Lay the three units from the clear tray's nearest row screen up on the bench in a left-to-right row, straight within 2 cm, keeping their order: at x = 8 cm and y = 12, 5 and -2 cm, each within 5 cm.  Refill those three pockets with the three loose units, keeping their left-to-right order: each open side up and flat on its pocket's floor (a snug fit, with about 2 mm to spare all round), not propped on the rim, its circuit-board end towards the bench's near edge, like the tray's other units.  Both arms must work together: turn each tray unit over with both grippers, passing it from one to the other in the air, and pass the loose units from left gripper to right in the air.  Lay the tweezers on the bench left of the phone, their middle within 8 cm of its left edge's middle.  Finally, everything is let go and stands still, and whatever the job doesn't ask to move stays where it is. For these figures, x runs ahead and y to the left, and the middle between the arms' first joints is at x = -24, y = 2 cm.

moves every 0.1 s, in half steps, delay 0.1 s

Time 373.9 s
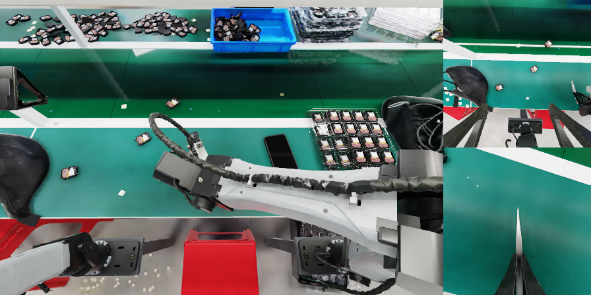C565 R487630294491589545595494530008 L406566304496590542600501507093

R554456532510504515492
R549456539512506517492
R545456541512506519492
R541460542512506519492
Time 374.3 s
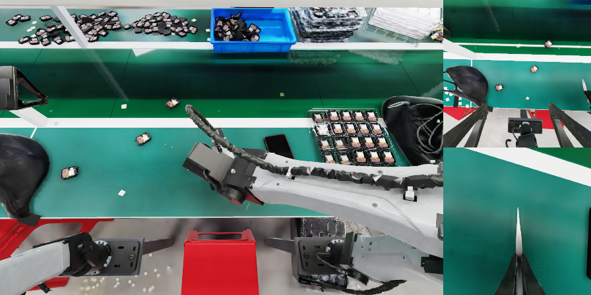C565 R502631297496590544596492526008 L406566304496590542600501507093

R545466541514504518492
R543470543514504518492
R541472544514504518492
R539478546516504518492
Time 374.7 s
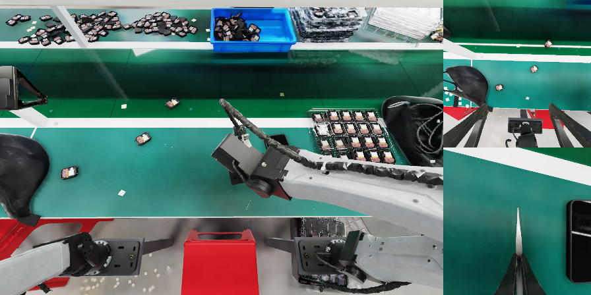C565 R516632300498590543598493521008 L406566304496590542600501507093

R531480545516502518492
R521480542518500518492
R505482542518498518492
R493482541518496518492
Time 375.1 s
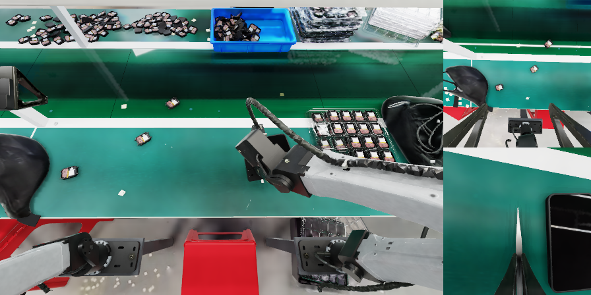C565 R528636303499591542598493517008 L406566304496590542600501507093

R486482540518496518492
R478482537520496516492
R472482533518496516492
R467484532518498514492
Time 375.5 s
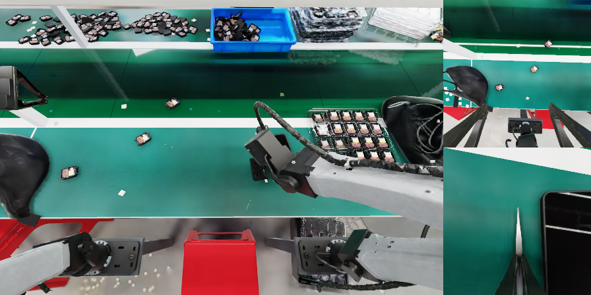C565 R530639304497590543598495518008 L406566304496590542600501507093

R469486532516498514492
R469490532516498514492
R467496532516498514492
R467494532516498512492
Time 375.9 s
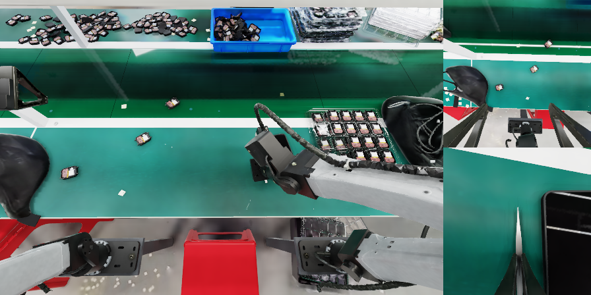C565 R530640304496590544598496518008 L406566304496590542600501507093

R500500500500500500492
R500500500
R504500496
R502500496
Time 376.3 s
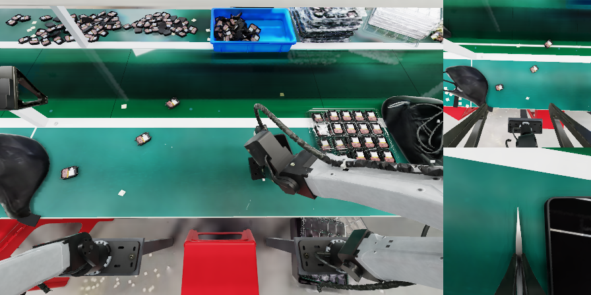C565 R529640305494589546598497518008 L406566304496590542600501507093

R502500498498500500523 L496510498498506500468
R502498498498500500522 L492520497498512500468
R502496496498500500518 L487538495494524503483
R495492494 L483548494494532505500
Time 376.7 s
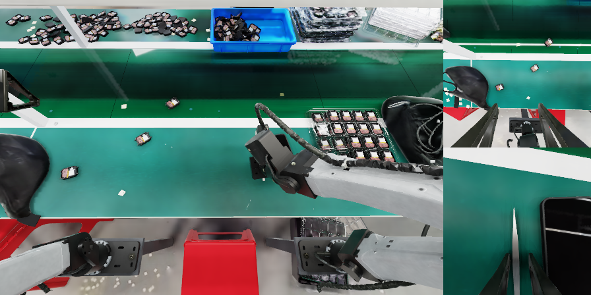C565 R530639306496589546598496517029 L405569304497591541600501505062

R495486494 L481554494494542505500
R496478496 L479558494497550506500
R494464499 L477562495497556506500
R492452501 L477566495497560506500
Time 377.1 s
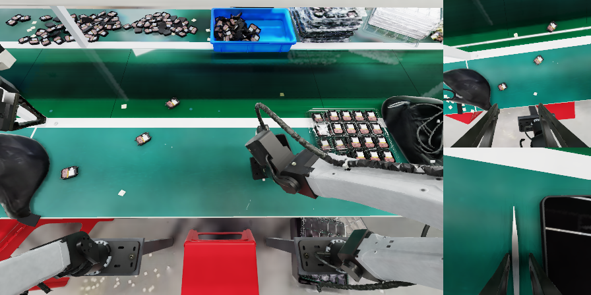C565 R530640305496589546598496517029 L402577302501593536600502492062

R491438507 L477566497497562506500
R484422518509500507500 L478570499495562507500
R479412527513500509500 L478574499494562505500
R477408527515500510500 L477574497494560505500
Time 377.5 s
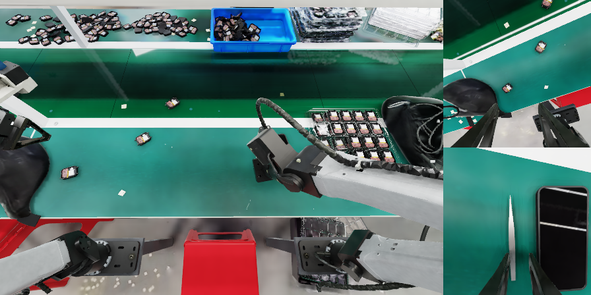C565 R532636302498592539598494518029 L396590300507595529593505463062

R497404523513500509500 L475574495494560505500
R514398520511502509500 L477574495494560505500
R538404518509502507500 L479566494494556503500
R556414516505504507500 L483560494494550503500
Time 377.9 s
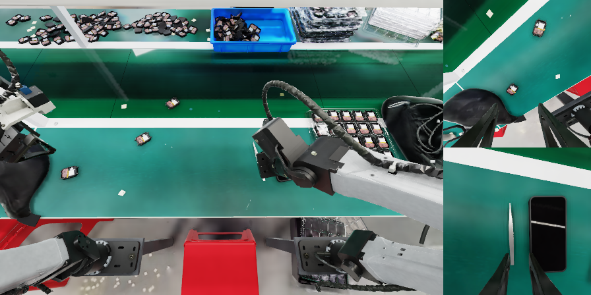C565 R534627302498592540598495518029 L392601299511597522580505440062

R566428511503502506500 L485554494494544503500
R567442508498500504500 L485554490494542501500
R567448508498498504500 L483554488492540501500
R569454508498496504500 L482556486490538501500
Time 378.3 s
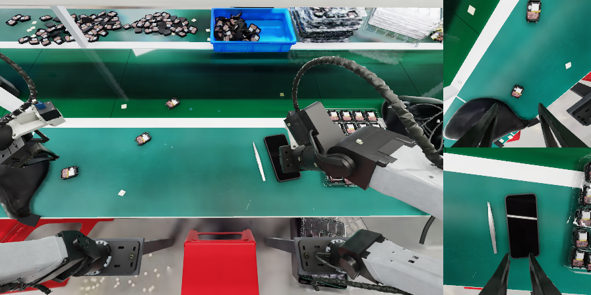C565 R546621302499593536599496513029 L389608299512597519567506426062

R542456513505494506500 L490540487492528501500
R542458515507494505511 L490542483492528501500
R548462517505494506511 L488546481490530501500
R569464518505498506506 L484558480488534501500
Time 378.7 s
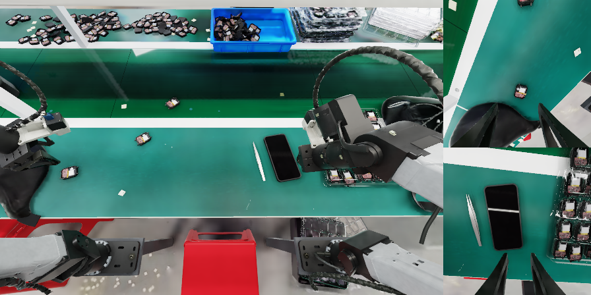C565 R557620300500596529599496511034 L386615299512598515555505417062

R547462521508496503500 L492548481490526499500
R543460521508492503500 L490548481490524499500
R551460522508492503500 L488550479492524499500
R575462524506498501500 L485560478490526499500
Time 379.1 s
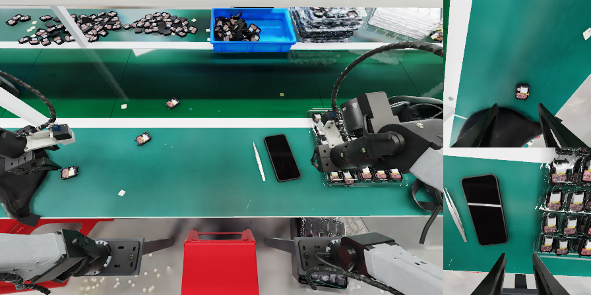C565 R569620298500598521600498508040 L383622298512599510542504410062

R553466524508496499500 L493550477490520497500
R549470523506492499500 L496542480492516497500
R557472522506492499500 L496536482494512497500
R581472521504496500500 L495544478494508497500
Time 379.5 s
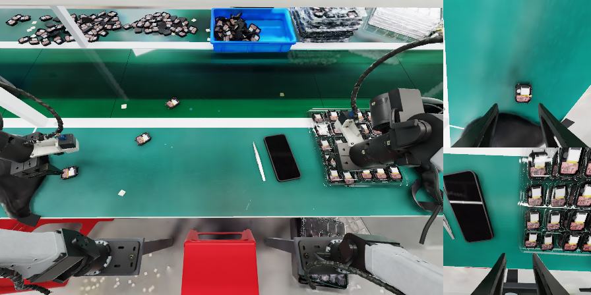C565 R580620297499599517600500506040 L380629296511599507534503406062

R559472523506494497500 L501536478493506495500
R557472524506492497500 L506524481493504495500
R565472523504492496500 L506512485495502494500
R587472520502498496500 L508510485493502493500
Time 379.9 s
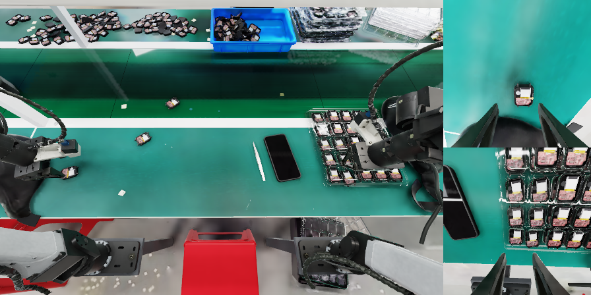C565 R590620296498599512600501504040 L379633296510599506532503405062

R567474520505496493500 L512510483493502493500
R565476519505494493500 L512508483493500493500
R571476518503494494500 L512508483493500493500
R593478518499498494500 L510506485493500493500
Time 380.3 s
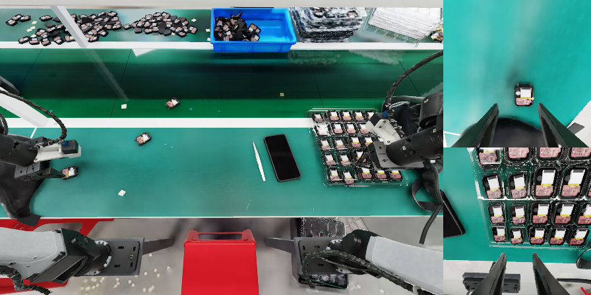C565 R599620296498600508600502502040 L379633295510599506531503405062

R573476520503498492500 L511504489495500494500
R570482516501496490500 L507500493
R576486511499496490500 L506498497
R596490511497498490500 L502498502
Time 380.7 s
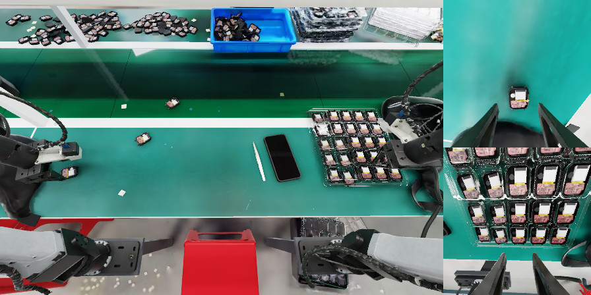C565 R611621296497600503600503500040 L380634293513599503531499405062

R580488511499498490500 L500498502
R568494510501496488500 L500496504
R558498511501496488500 L500496504
R560502511501498490500 L500498504
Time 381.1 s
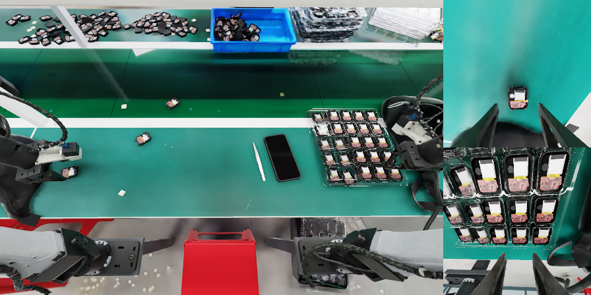C565 R621623295497600499600503498040 L380634293513599503531499405062

R562502513503500488500 L500498504
R554494518507498487500 L500498504
R545494521507496487500 L500498502
R539494522509496487500
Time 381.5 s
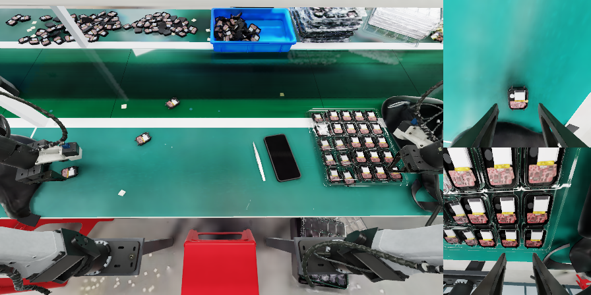C565 R626627294496600495600504498040 L380634293513599503531499405062

R535496520509498487500
R535498520509498487500
R530502517507498487500
R528506513505500489500
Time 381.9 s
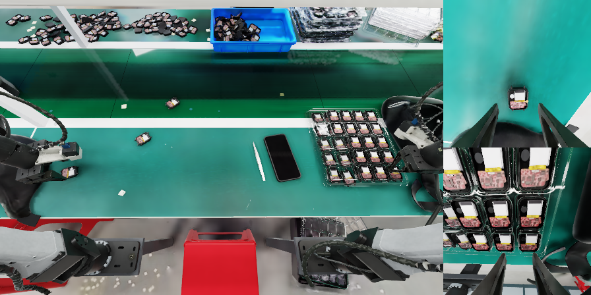C565 R628628295497600496600503499040 L380634293513599503531499405062

R525504511505500491500
R523498511505500491500 L498498502
R521492512505498491500 L498496502
R517490512505498491500 L498498502
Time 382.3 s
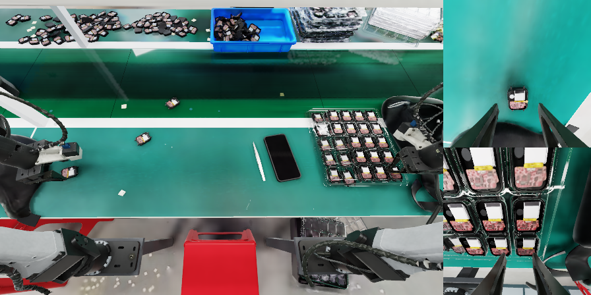C565 R629630295498600496600502499040 L380634293513599503531499405062

R517490512505498491500
R517490512505500491500
R515490510505500491500
R513490509503500494500
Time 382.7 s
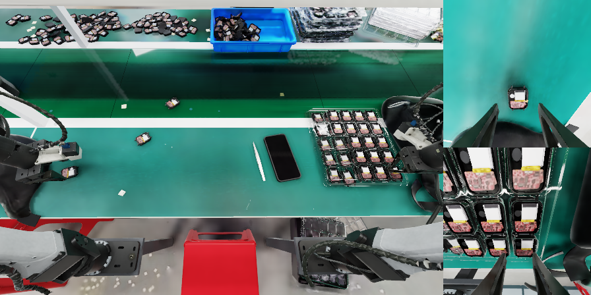C565 R630630295499600497600501499040 L380634293513599504531499405062

R509490507504500496500
R507490505
R505490506
R505490506
R504492504
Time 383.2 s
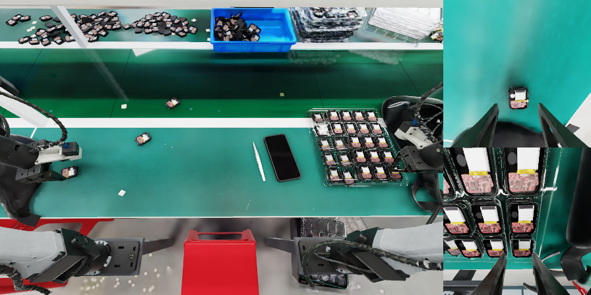C565 R631630296500600498600500499040 L380634293513599504531499405062

R502494504
R500496502
R500496500
R500496500
hold
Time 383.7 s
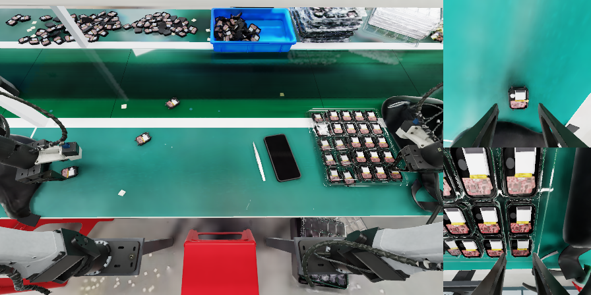C565 R632630296501600498600499499040 L380634293513599504531499405062

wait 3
R504506498 L494508497
R506512495500498500500 L489516495500498500500
R506512495 L489518493
R503516494 L493524493
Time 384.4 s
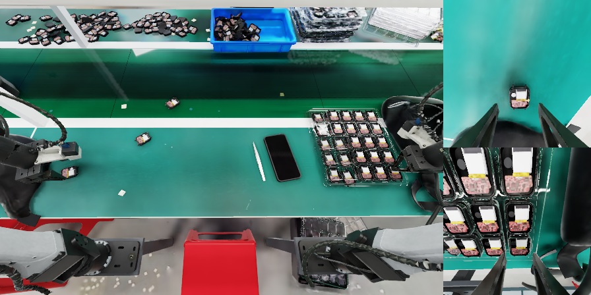C565 R632629296502600499600498499040 L379634294512599505532501405062

R499520492 L499528494
R497522492 L501530494
R493524491 L501532494
R491526491494500505500 L501534494496500496500
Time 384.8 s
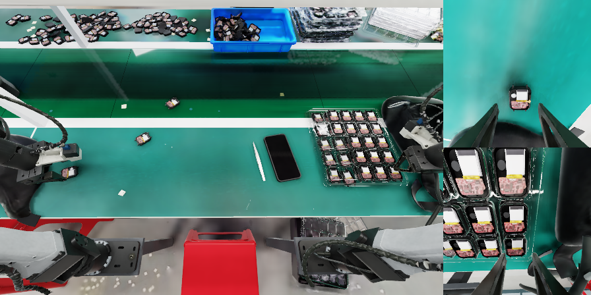C565 R634629296503600500600497500040 L378636293511599506533502405062

R489526489494500505500 L499528494
R489524489494500505500 L501526494
R489524489494500505500 L501524494
R489522489494500505500 L501522492
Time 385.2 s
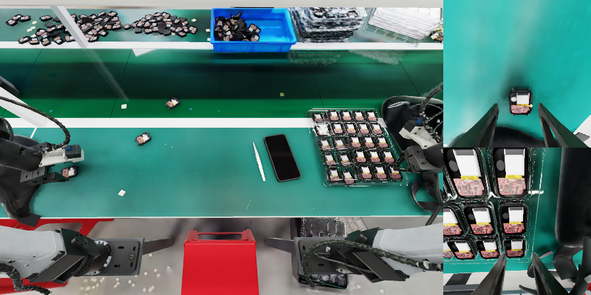C565 R634630296504600501600496500040 L378638294511599506533502405062

R489522489494500505500 L503520492496500496500
R491518491494500505500 L503518492496500496500
R493514495 L503516492496500496500
R498510496 L503516492496500496500
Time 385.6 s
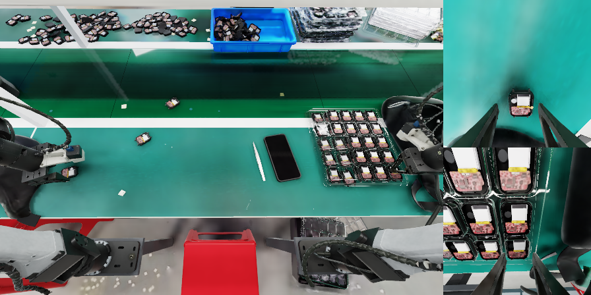C565 R633631295502600499600498500040 L378639294511599506533502405062

R498508498 L501512492496500496500
L501508494
L500502496
hold
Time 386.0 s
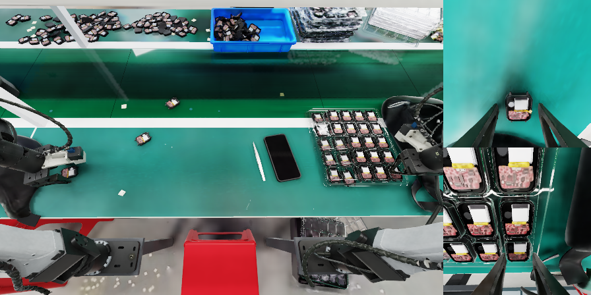C565 R633632295502600498600498500040 L379641293513599504533500405062

hold
L500502498498500500466
R500500502 L500502498500500500466
R500502502 L502502498498500500460
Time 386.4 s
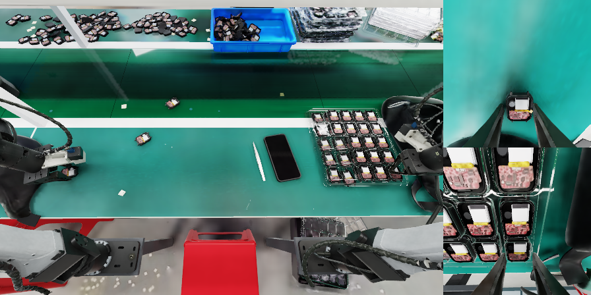C565 R633633295502600498600498500040 L378641293513599505532501405041

R500506500498500502500 L502500496498500500464
R500506500 L502496496498500500464
R498508500498500502500 L502490496498500500464
R498506502498500502500 L502480496
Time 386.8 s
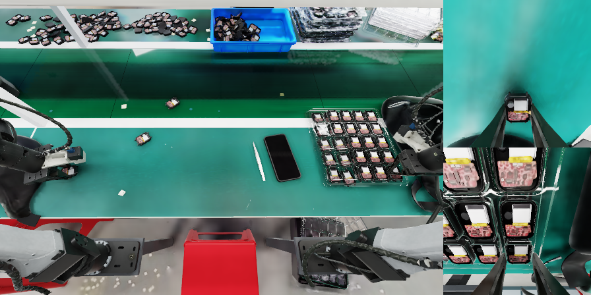C565 R633634294501600497600499500040 L378641293513599505532501405037

R500506500 L502468496
R500506500498500502500 L502454496
R500506500 L496438502
R500504502 L509430511505494506490
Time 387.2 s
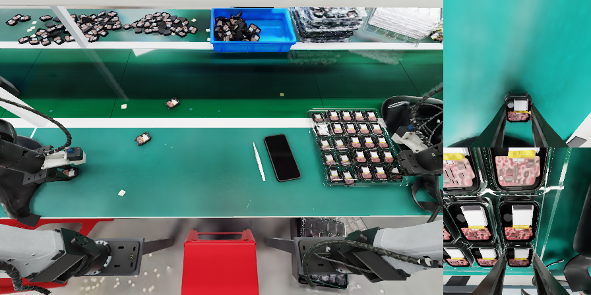C565 R632635294500600496600500500040 L380639292515599502532497405037

R500502502500500502500 L528428513505488506490
L558442513502480504490
L580458515502474504490
L582474509500470502490
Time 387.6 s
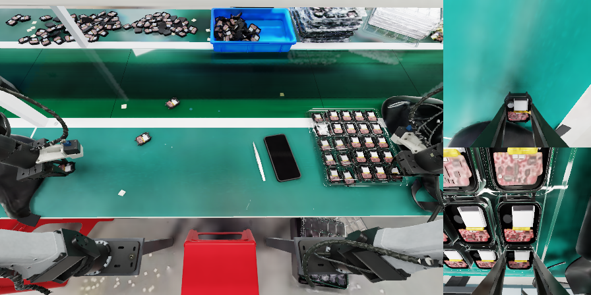C565 R632636294499600496600501500040 L384632293513599504536499407036

L583482507500464500490
L580484513502460502490
L578486517504460502490
L579488521506460503490
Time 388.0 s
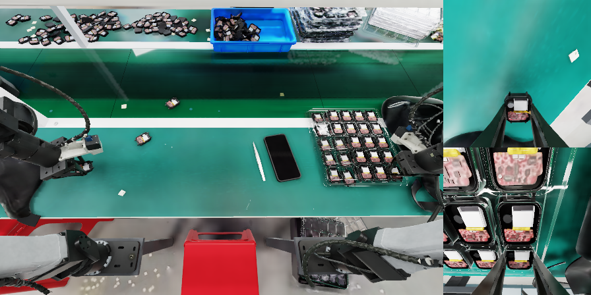C565 R632636294499600496600501500040 L397631293513599502545496411036

L577490525508458503490
L573490526508460503490
L571496526511458505490
L565500527511460505490
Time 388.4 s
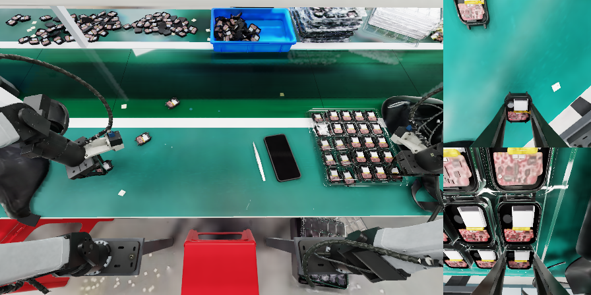C565 R632636294499600496600501500040 L412632294512599502558495419036

L555500526511464505490
L537508528513468505490
L521512528513474505490
L513514525513480505490
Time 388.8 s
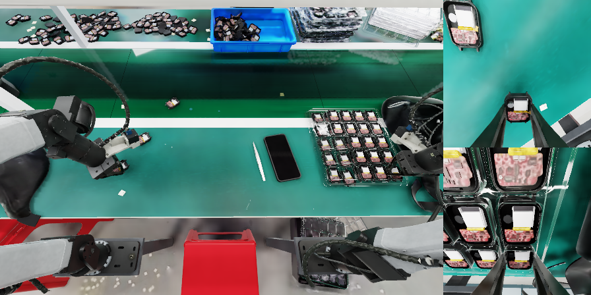C565 R632636294499600496600501500040 L422634295511599503568495427037

L505512526512486503490
L501514524510492503490
L499510522510494503490
L498508520510496503490
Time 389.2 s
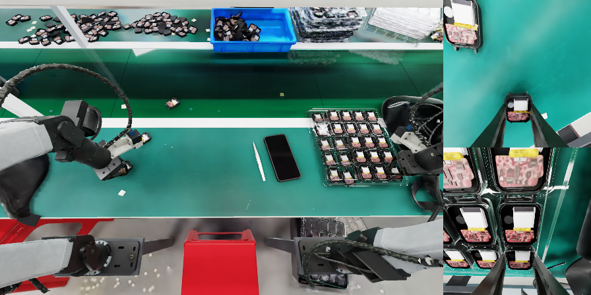C565 R632636295498600496600502500040 L423637295510599505572496431037

L498506520510498503490
L498508518508498503490
L500508518508498503490
L500506518508498503490
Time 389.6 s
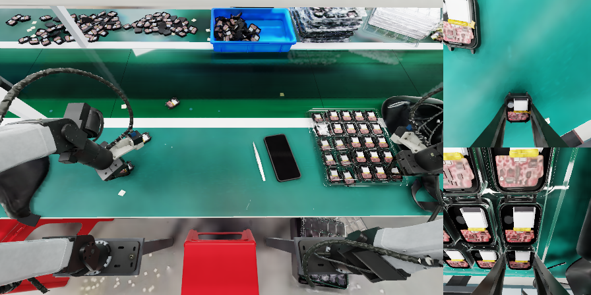C565 R632636295498600496600502500040 L423639295510599505572496431037

L498504518508498503490
L498502518508498503490
L498502516508498503490
L500500516508498503490
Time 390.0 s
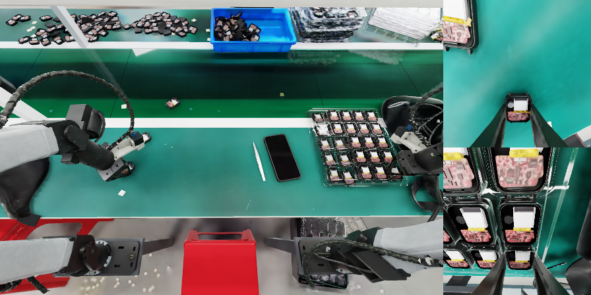C565 R632636295498600496600502500040 L423640296510599505573496431037

L500500514506498503490
L500500514506498503490
L500500514506498503490
L500500514506498503490
L500500514506498503490
L500500514506500503490
L499500512506500503490
R502500500500500500488 L499500506502500502522
R500500500500500500488 L500500498500500500522
R500500500500500500465 L500496500500500500520
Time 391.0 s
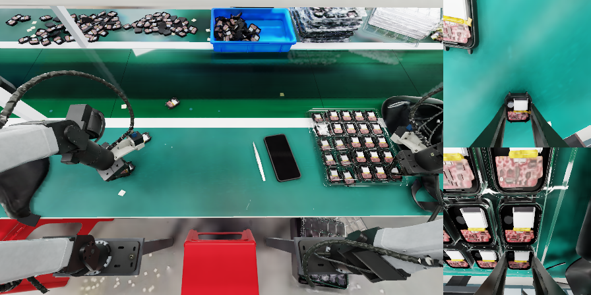C565 R632636295498600496600502500035 L423640295511599504573495432047

R500500500498500500465 L495494507
R500496498500500500466 L493486511505500506500
R500492498 L493478511505500506500
R500486498 L493466511505500506500
